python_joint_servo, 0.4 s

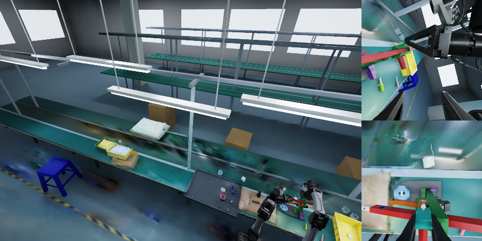R joints -7 109 117 -76 0 -2, 430 -244 244, 36 -2 -93, -7 -100 -1, 21. L joints -27 98 57 37 53 -69, 346 -125 264, 17 -98 -6, -30 -11 95, 54. Camera -861 589 1754, 80 25 -54, 30 -95 0
right.servo_j([-0.114, 1.902, 2.042, -1.328, -0.004, -0.039])
right.gripper.move(0.021)
left.servo_j([-0.473, 1.702, 0.998, 0.650, 0.924, -1.212])
left.gripper.move(0.054)

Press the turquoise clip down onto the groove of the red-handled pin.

right.servo_j([-0.108, 1.871, 1.952, -1.252, 0.006, -0.037])
right.gripper.move(0.000)
